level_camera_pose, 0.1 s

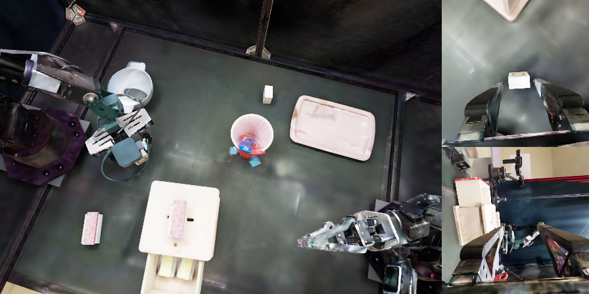R 146 497 3, -97 1 -24, -1 -100 0, 58. L -212 682 222, 19 95 -26, -84 2 -55, 52. Camera 723, 0 94 33, 100 0 0
R536624251403501476499400500058 L447671305519595474416502445052

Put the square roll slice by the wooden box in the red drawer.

R536624251403501476499400501058 L447671305519595474416502445050
